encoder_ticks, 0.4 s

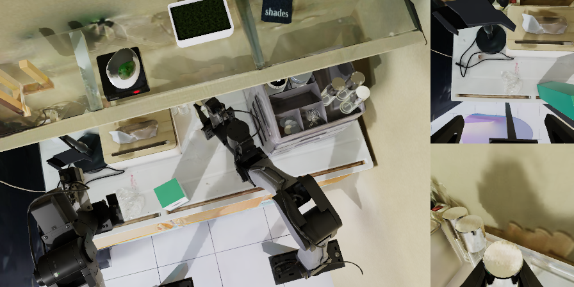R joints 19 113 54 47 -6 -2, 501 -29 90, 89 41 -21, 41 -91 -1, 32. L joints 13 77 98 -85 5 10, 271 268 260, 45 2 -89, 3 -100 0, 92. Camera 161 15 1096, 21 -5 -98, -24 -97 0
2261,3328,2659,2585,1982,2028,32,2192,2920,3163,1085,2110,2161,92

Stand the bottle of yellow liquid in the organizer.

2259,3117,2510,2542,2017,2036,20,2192,2920,3163,1085,2110,2161,92
